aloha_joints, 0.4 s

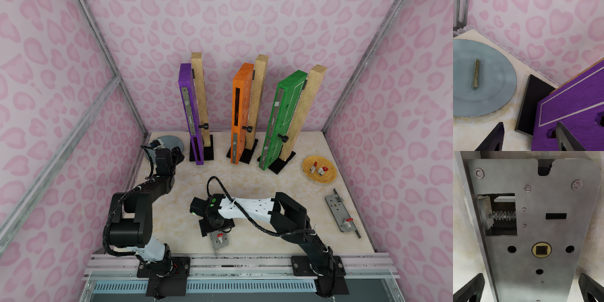R joints 70 127 97 -57 -1 53, 145 101 17, -1 4 -100, 29 -95 -4, 93. L joints 0 91 45 27 -3 -36, 467 311 165, 94 5 -35, 24 -82 53, 48. Camera -111 59 883, 63 0 -78, -1 -100 0
[0.000, 1.590, 0.781, 0.465, -0.046, -0.624, 0.52, 1.222, 2.217, 1.684, -1.000, -0.014, 0.921, 0.99]

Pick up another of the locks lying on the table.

[0.000, 1.590, 0.781, 0.465, -0.046, -0.624, 0.53, 1.222, 2.217, 1.681, -0.995, -0.014, 0.921, 0.96]
